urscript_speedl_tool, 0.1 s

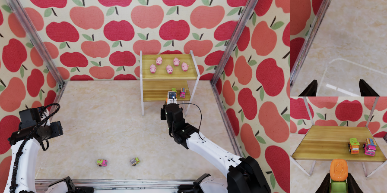R 123 670 488, -3 36 93, 100 -1 3, 28. L -453 713 362, -18 83 52, 94 -1 34, 69. Camera 890, 0 78 63, 100 0 0

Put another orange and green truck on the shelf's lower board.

speedl(in_tool([0.001, 0.000, 0.029, 0.01, 0.01, 0.03]), a=5) # right
rq_move(189) # right
speedl(in_tool([0.000, 0.000, 0.000, 0.00, 0.00, 0.00]), a=5) # left
rq_move(65) # left
